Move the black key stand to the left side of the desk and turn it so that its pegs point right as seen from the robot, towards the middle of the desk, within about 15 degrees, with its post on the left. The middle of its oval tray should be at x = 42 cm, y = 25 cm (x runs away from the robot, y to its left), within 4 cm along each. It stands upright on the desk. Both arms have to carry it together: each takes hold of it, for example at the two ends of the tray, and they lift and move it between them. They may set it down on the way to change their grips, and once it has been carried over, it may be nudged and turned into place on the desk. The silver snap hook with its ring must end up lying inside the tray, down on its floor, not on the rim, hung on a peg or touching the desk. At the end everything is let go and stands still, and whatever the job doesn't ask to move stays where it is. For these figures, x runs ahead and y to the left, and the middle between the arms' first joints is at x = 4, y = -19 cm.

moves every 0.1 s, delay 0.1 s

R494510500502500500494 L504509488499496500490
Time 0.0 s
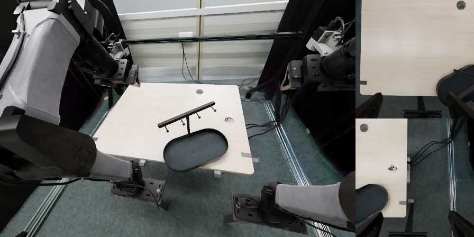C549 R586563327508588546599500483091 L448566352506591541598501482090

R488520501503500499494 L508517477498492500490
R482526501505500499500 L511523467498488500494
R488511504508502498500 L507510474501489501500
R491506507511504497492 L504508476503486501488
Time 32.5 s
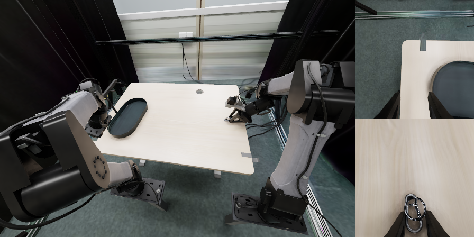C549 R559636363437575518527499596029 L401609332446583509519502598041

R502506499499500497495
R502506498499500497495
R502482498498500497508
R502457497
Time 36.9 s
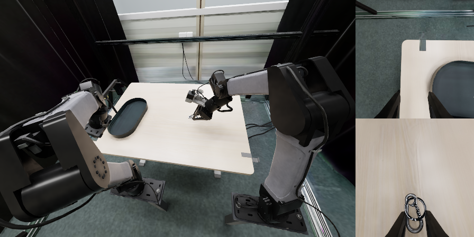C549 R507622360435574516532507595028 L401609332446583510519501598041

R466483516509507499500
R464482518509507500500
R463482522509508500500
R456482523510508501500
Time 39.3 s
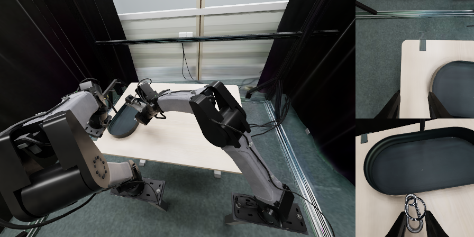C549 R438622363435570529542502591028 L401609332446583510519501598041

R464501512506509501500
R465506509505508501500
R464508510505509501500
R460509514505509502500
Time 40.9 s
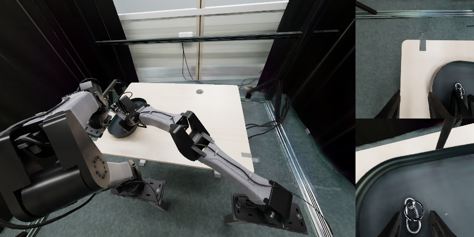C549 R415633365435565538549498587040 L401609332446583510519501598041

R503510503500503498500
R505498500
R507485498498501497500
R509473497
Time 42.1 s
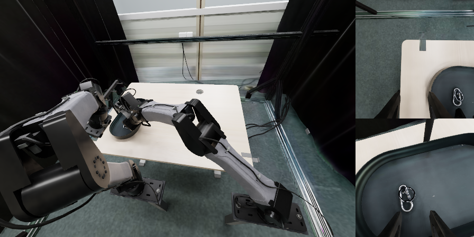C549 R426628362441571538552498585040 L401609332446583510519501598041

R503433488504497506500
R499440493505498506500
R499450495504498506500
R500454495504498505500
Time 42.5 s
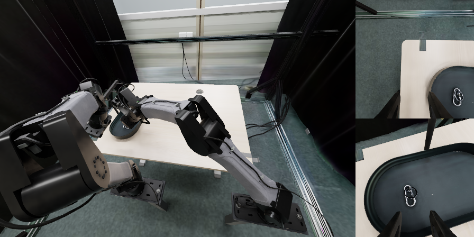C549 R426622360441571537552498586040 L401609332446583510519501598041

R499452496504498506500
R498453496504498506500
R497456497505498506500
R498467499504498505500
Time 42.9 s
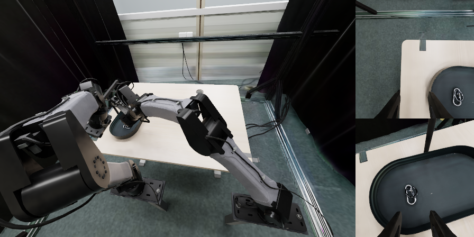C549 R426615360439569539552498586040 L401609332446583510519501598041

R499482500503499502500
R499498500
R499507500
R499507501
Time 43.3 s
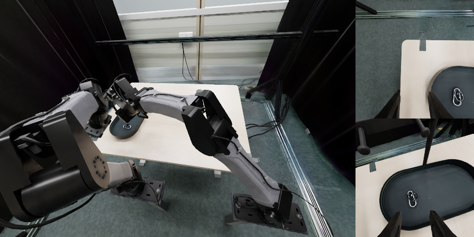C549 R426609360437566540551497586040 L401609332446583510519501598041

R499507501
R500507501
R499507500
R500507501
R500507501
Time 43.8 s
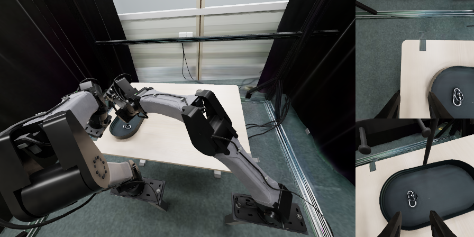C549 R426609360437566540551497586040 L401609332446583510519501598041

R499507500
R499506501
R500506501
R499506500
R499504500
R499502500
hold
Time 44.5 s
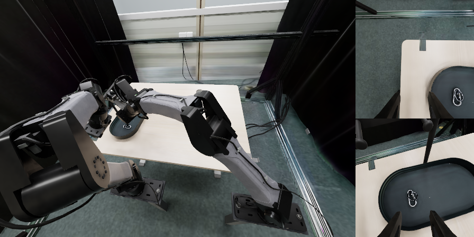C549 R426611359437567539551497586040 L401609332446583510519501598041

R500498501
R500497501
R500497501
R500498501
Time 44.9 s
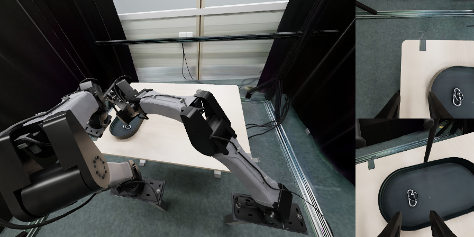C549 R426611359437567539551497586040 L401609332446583510519501598041

R500498501
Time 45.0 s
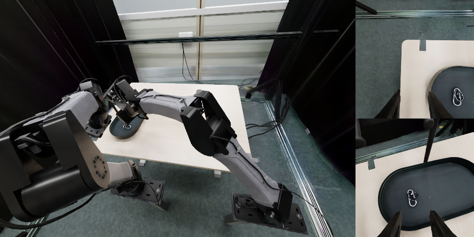C549 R426611359437567539551497586040 L401609332446583510519501598041

done
